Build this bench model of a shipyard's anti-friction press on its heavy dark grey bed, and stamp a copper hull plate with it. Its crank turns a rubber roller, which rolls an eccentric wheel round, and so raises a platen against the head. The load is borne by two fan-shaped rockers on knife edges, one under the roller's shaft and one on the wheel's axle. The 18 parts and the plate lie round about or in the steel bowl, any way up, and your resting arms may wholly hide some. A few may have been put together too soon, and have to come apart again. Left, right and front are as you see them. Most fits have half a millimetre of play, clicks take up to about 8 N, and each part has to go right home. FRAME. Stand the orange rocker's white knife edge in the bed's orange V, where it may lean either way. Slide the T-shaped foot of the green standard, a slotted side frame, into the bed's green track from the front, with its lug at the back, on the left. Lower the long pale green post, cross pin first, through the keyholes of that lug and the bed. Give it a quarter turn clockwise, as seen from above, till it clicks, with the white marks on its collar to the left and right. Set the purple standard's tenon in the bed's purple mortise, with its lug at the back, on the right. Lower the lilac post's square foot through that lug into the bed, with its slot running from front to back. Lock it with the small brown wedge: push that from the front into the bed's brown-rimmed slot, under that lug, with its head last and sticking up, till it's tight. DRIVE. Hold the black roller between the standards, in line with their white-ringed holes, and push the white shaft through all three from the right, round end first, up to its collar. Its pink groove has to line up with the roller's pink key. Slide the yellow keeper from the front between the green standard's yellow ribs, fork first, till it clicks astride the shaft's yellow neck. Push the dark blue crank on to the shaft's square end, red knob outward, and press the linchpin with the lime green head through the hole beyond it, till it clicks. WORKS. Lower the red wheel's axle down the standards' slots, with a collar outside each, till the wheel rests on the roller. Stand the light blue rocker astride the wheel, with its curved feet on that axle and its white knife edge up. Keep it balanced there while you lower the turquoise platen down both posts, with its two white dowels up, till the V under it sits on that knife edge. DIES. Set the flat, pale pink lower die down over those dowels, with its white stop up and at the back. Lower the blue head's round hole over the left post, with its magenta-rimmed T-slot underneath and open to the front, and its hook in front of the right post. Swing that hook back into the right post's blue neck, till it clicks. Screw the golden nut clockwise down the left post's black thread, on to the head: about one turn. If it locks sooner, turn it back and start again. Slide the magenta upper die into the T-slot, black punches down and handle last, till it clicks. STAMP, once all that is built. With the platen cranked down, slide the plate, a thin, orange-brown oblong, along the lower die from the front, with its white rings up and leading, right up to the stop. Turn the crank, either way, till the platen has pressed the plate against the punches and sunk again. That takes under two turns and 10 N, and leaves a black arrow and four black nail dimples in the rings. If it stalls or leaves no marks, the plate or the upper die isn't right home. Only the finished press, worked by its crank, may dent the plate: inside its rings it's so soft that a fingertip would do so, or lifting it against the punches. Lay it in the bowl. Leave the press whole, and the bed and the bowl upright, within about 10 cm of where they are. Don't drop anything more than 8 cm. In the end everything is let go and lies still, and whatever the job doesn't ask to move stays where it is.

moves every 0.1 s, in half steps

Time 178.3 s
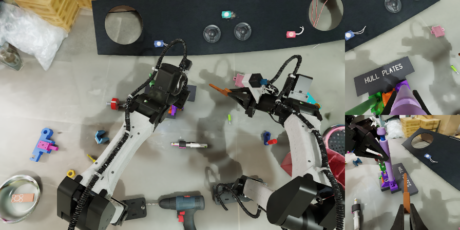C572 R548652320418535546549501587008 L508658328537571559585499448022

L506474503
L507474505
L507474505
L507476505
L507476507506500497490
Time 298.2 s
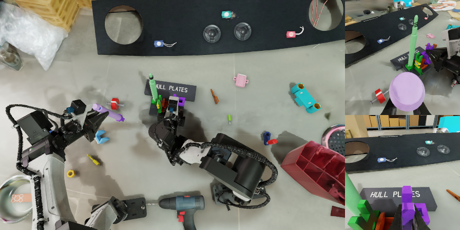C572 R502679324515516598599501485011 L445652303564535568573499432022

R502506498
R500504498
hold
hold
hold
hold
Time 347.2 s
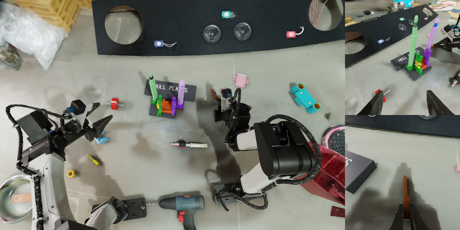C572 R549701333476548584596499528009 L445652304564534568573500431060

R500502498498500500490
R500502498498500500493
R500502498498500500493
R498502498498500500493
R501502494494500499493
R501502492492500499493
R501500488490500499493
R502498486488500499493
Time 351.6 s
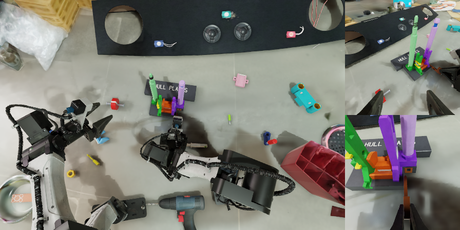C572 R503696303510550586599506486008 L445652304564534568573500431060

R514510514505504489492
R513512510504502486492
R513512508504502486492
R513512508504502486492
R513512508504502486492
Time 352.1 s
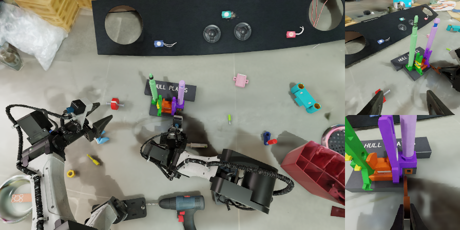C572 R503697303510550586599505485008 L445652304564534568573500431060

R513510508503502488492
R513506506503502490492
R512502503503502494492
R508502499
R506504499
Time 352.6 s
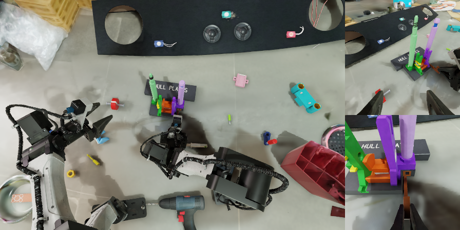C572 R504697304512548587599502485008 L445652304564534568573500431060

R506504497
R506506497
R504504497
R504504497
R504504497
R504504497
R504504497
R504504497
R504504497
R504504497
R504502498
hold
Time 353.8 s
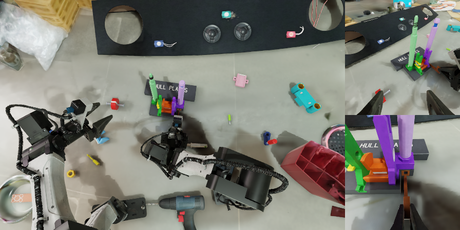C572 R505697304513548587599501485008 L445652304564534568573500431060

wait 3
R500502502
R500502504
R499502508
R499504510
R499504510
R497502512
R495502511
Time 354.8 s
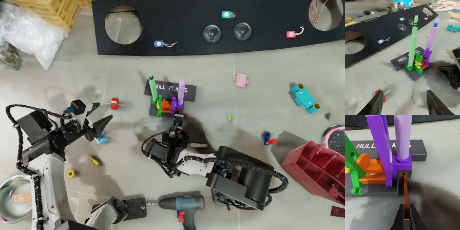C572 R506698305514548587599500484008 L445652304564534568573500431060

R492502513
R493502511
R490504513
R493504511
R494504513
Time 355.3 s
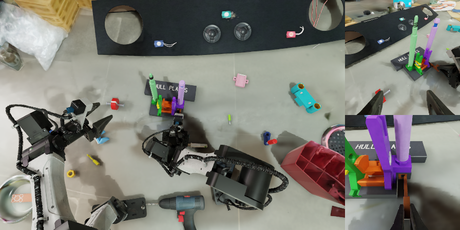C572 R506698306515547587599499484008 L445652304564534568573500431060

R492504513
R492502513
R492502513499500506492
R492502513499500506492
R492502513499500508492
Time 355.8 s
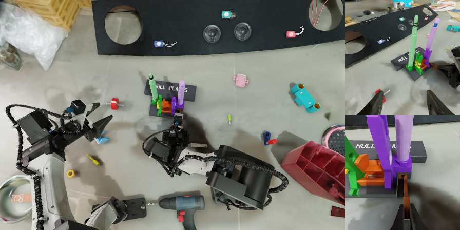C572 R507698306514547587599498485008 L445652304564534568573500431060

R492502513499500508492
R492502513499500508492
R492502513499500508492
R492502513499502508492
R492502513499502510492
R492502513499502510492
R492502513499502510492
R492502513499502510492
R494504503499502508492
R493504493499502508492
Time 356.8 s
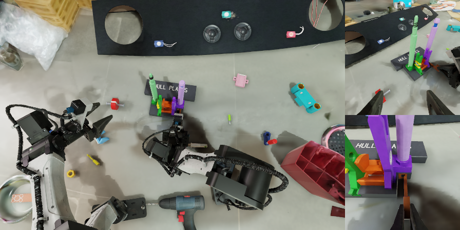C572 R507698306514547587599497485008 L445652304564534568573500431060

R489504489499500508492
R486502484499500508492
R488502486
R489500489
R489500491
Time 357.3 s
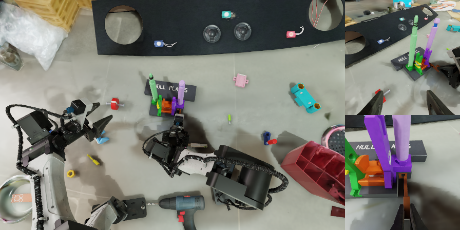C572 R506698306514547587599501484008 L445652304564534568573500431060

R489500491
R489500491
R489500491
R489498495
R492498497
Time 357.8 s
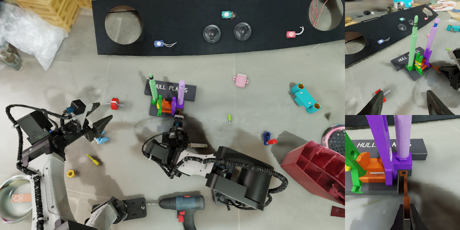C572 R506698305514548587599500484008 L445652304564534568573500431060

R492496501
R492498501
R494498501
hold
hold
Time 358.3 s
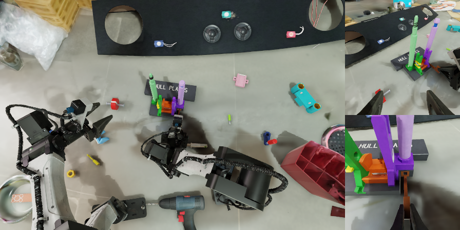C572 R505698305513548587599501484008 L445652304564534568573500431060

hold
R500500502
R500500504
R502500504500498498492
R502502504
R503504504
R505504505
R505504505
R503504504
R504504502
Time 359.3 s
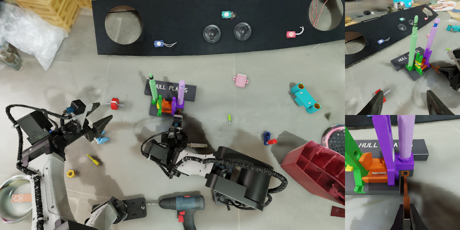C572 R505698305513548587599500485008 L445652304564534568573500431060

R502504502
R504502502
R504504502
R506504501
R506504501
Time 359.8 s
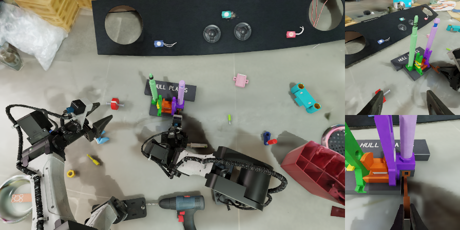C572 R505698305512547587599500486008 L445652304564534568573500431060

R504502500
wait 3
R500500502
R500502504
R500502504
R497502506
R497502506
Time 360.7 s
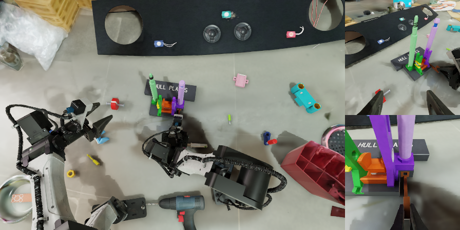C572 R505698306513548587599500485008 L445652304564534568573500431060

R497500506
R497500506
R497500506
R497500508
R497500508
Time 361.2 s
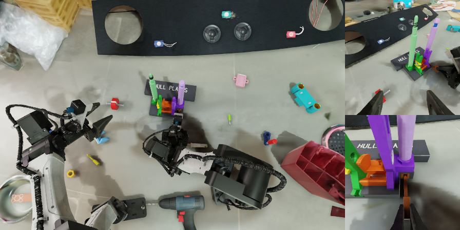C572 R506698307513548587599500485008 L445652304564534568573500431060

R497500506
R497500506
R497500506
R499500506
R500500504
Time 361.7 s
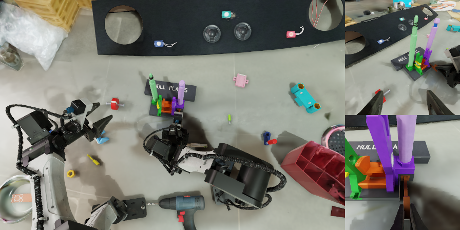C572 R506698308513548587599500485008 L445652304564534568573500431060

hold
hold
hold
R497498508504500500492
R498494514506502503492
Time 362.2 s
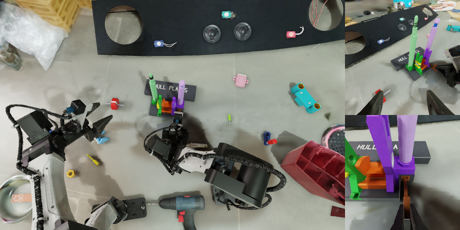C572 R506698308513547587599500485008 L445652304564534568573500431060

R500490520506502503492
R501486524508504503492
R501486528507504505492
R500484534507504505492
R500484534507504505492
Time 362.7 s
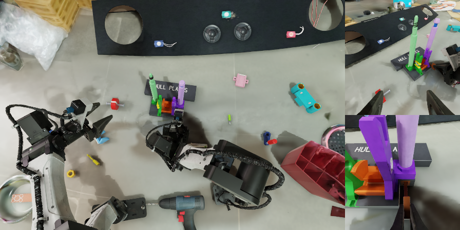C572 R506699311513547587599500485008 L445652304564534568573500431060

R500484534506502503492
R502484536508504503492
R502484536508504503492
R504480535510506503492
R506478535509508505492
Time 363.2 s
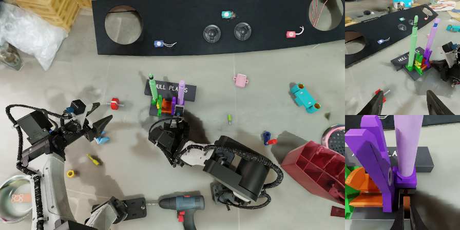C572 R507699315512547587599500486008 L445652304564534568573500431060

R508474531511510505492
R509472529513512506492
R507472525514512504492
R508472521512512501492
R508472521512512501492
R508472521512512501492
R508472521512512501492
R508472521512512501492
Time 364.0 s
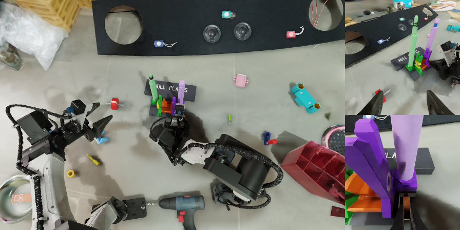C572 R507699317512547587599501486008 L445652304564534568573500431060

R508472521512512501492
R508472521512510503492
R508474519514510504492
R506474519514510504492
R508474519514510504492
R506474519513510506492
R506474519513510506492
R506474519513510506492
R506474519513510506492
R506474519513510506492
R506474517513510506492
R506474519513510506492
R503482512508506503492
R497490506504502502492
R496494502502500500492
R496496500
R496496500502500500514
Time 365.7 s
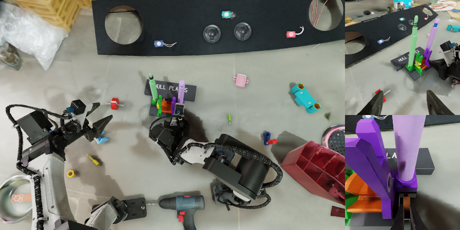C572 R507699317513547587599501485009 L445652304564534568573500431060

R496496500502500500510
R496498500502500500508
R489508489496494500500
R484516482492490499500
R486516484492490499500
R495514471490494497500
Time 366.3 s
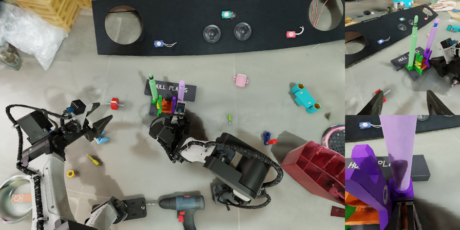C572 R508696319516544588598501481018 L445652304564534568573500431060

R503512460489496495500
R505500444491498495500
R508486434492500497500
R501470444498500502500
R497462457502500504500
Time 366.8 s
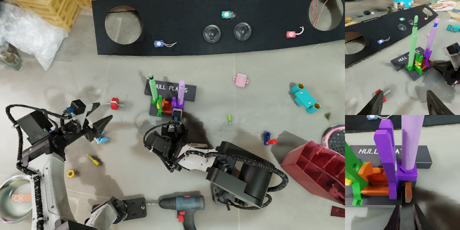C572 R505696310512547587599500486018 L445652304564534568573500431060

R505472476
R510480487
R511480493
R509480495
R504482497
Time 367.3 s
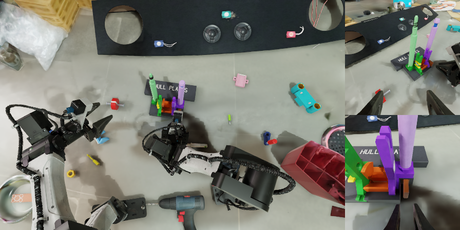C572 R506694308513547587599500485018 L445652304564534568573500431060

R502488498
R502496498
hold
hold
hold
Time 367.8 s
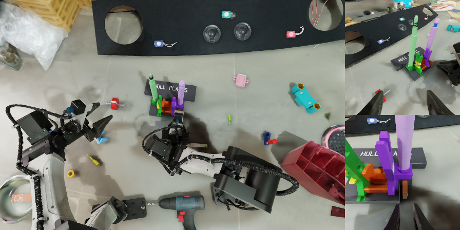C572 R506693308514546588599500484018 L445652304564534568573500431060

hold
R512506481482486486500 L516520488489500505500
R529516463463470471500 L531542476477498509500
R551508448438452462500 L562572451459502523500
R572512438419440454500 L593596433444508533500
R575504445410432461540 L603600428436516547492
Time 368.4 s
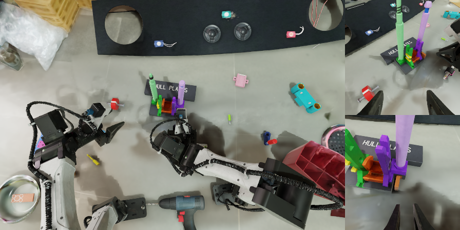C572 R512686304505562578599489502028 L457659298564550558568499426059

R569504446405426468540 L595600429435518555492
R550494454411416487522 L580594439444522564495
R527474461420406508500 L569580450453524569500
R517454476442402531500 L560564467469526575500
R508436487462398550500 L555562477477528576500
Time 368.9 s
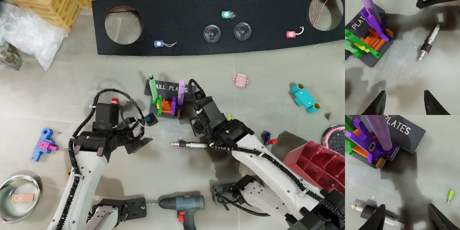C572 R529677305484588545592497539059 L480672288550583525544500410053

R508428501492402564500 L555564480487530577500
R505418511517406573500 L554562486497530578500
R504414515542414572500 L564562490507532575500
R504404521560420570500 L571562493516534570500
R505402527573430563500 L571562497519530561500
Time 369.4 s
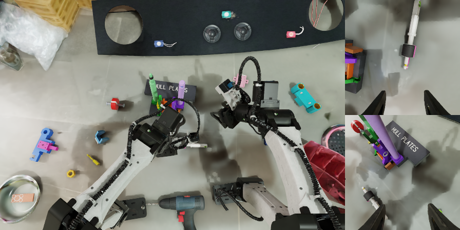C572 R541666310444572540571517568059 L501684281519597512509511401053

R510402533580438558500 L568560500522526551500
R511414540575448549500 L547548508518516536500
R515420542569458543500 L533536512513508524500
R512434538554470533500 L514518520512500514500
R508446533541478527500 L503508523511496509500
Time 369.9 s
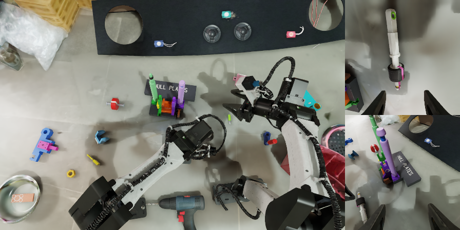C572 R548656317425547547555506583059 L510692278504599513492514401053

R499458522530482522500 L497504522511494507500
R496468516524484519500 L498504520509494505500
R493472509518486518500 L498504518509494505500
R493476509516488518500 L498504518507494507500
R495478509514490518500 L498504514507496507500
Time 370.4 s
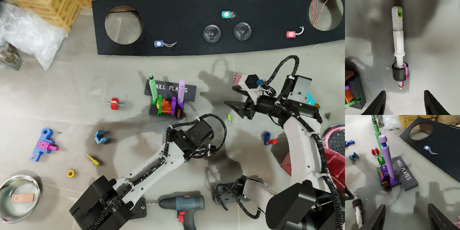C572 R548654318423543547553502585059 L510692280502599516493517402053

R493478507514490518500 L499504510503498504500
R493480505512490516500
R492480501510492513500
R492482499507492511500
R492486497505494509500
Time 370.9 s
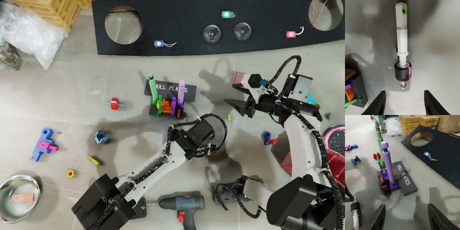C572 R548652320419536546550500587059 L509692281500598518494518402053

R494492497501496506500
R496498498
hold
hold
hold
L507514509502498496500
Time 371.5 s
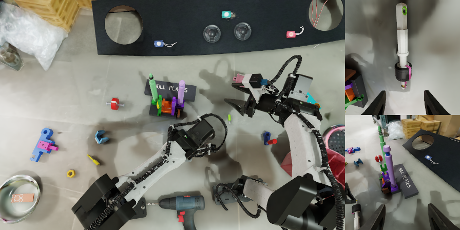C572 R548651319417533545548501588059 L510692281501598518494518402053

L512528520505498495500
L510540519505498495500
L503546512
L494548503
L490550501
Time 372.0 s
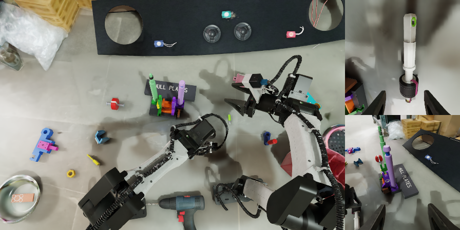C572 R548651319417533545548501588059 L513698284504598521494521402053

L484548498496498503500
L480546496495498505500
L480534496495498505500
L481524494495500505500
L483516494
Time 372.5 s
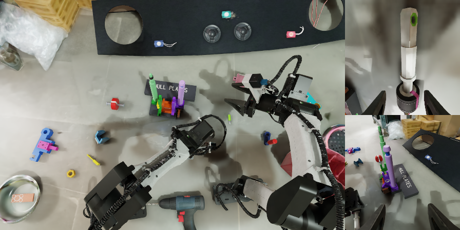C572 R548651319417533545548501588059 L513703284503598520494520402053

L483514494
L483514494
L483514494
L483514492
L489510493
L495504495
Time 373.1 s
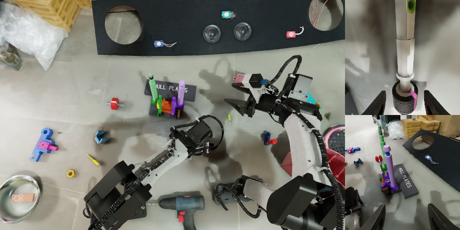C572 R548651319417534545548501588059 L510704283501598519495519402053

hold
hold
hold
L498500500500500500460
L500500500500500500460
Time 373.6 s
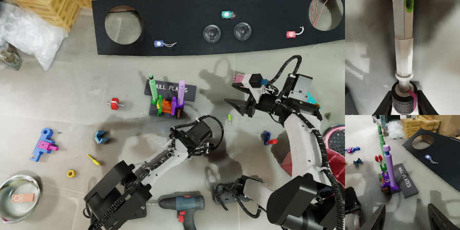C572 R548652320418534545549501587059 L510704283501598519494519402033

L500500500500500500466
L500500498500500500469
L500498498500500500469
L500498498500500500469
L498488500
L496478502502498502490
L503462512516498498490
L511448524529500493490
L510434533550500490490
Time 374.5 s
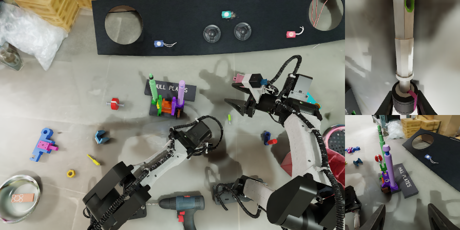C572 R548652320418534545549501587059 L509704284499597522494522403032

L513422542564502486490
L514418548575502483490
L515418556577502479490
L515418562579502479490
L514414566581502478490
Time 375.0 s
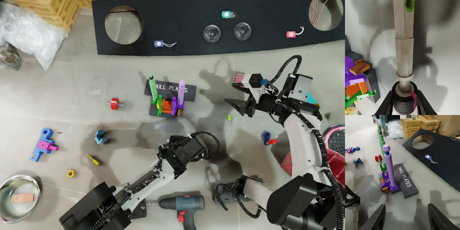C572 R548652320418534545549501587059 L506699287504585553491553416032

L516406570586502474490
L513396574588502472490
L511386578590502469490
L510374580593504465490
L500372581591504465490
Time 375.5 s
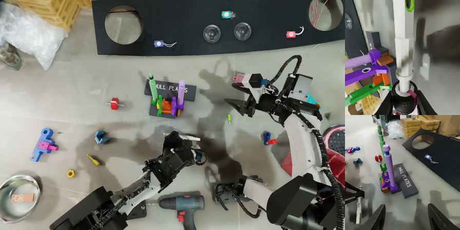C572 R548652320418534545549501587059 L502696293513559580488581442032

L488372581591502465490
L476394578578500471490
L469420571567500478490
L471444559548500484490
L478458548534500486490
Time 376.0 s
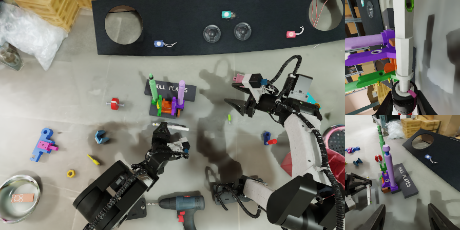C572 R548652320418534545549501587059 L490696303510538592489592463032

L502446532528504483490
L515440524526504483490
L522440517522506483490
L520446515520504482490
L520450515518504482490
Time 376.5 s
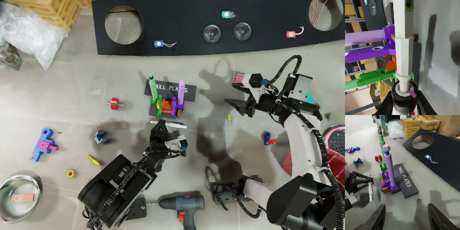C572 R548652320418534545549501587059 L489695305511534593489594467032

L518450514518504484490
L516452514518502484490
L515458512516502486490
L511466509513500490490
L507474509509500493490
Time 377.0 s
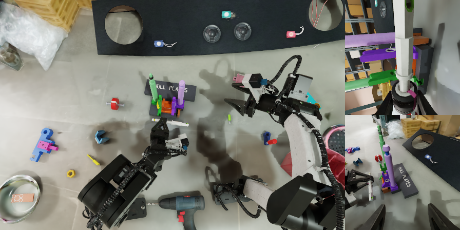C572 R548652320418534545549501587059 L491691306514528595494596473032

L503484506505500495490
L502490504
L504492502
L504492502
L504492502
L502494502
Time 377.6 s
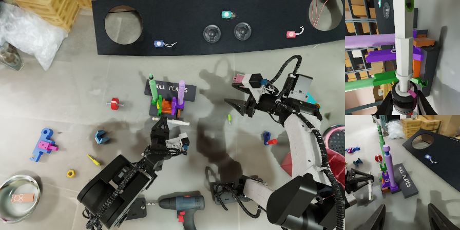C572 R548652320418534545549501587059 L491689307514526596495597474032

hold
L498504500
L500504500
L500504500
L500504498
L500504500
L500504500
L498504500
L500506498
R492510499513498492500 L500506498
R486520496524496485500 L498504498
R470550478539494475467 L498504500
R455570458555490464467 L498504500
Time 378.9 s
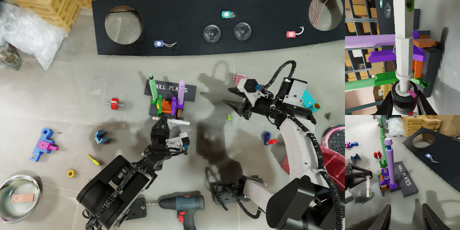C572 R545658317418535546547493588035 L491689307514525596496597475032

R444576447570486458482 L498504498
R444570451582482454500 L498504498
R437568458583478460500 L500504498
R430568463581474466500 L498504500
R432560476565474476500
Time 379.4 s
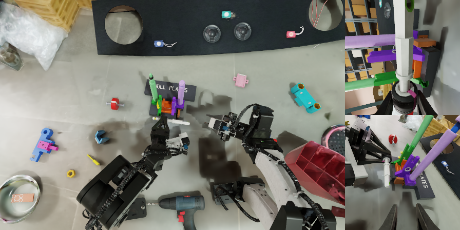C572 R530677302417537543526458587026 L491689307514526596496597474032

R437550486553474482500
R456536499534480488500
R468532498519486492500
R486516500515494494500
R494508499515498496500
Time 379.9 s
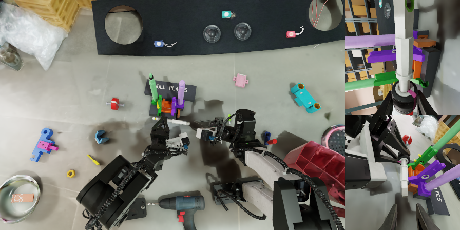C572 R522685300414537535514450586026 L492689307515526595496597474032

R500502500515500496500
R500502498512500497500
R498504496510500497500
R499504494510500497500
R498504496508498497500
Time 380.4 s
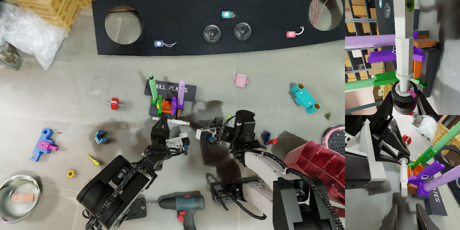C572 R521685300414537537513447584026 L492689307515526595496597474032

R500500498506500497500
hold
hold
hold
hold
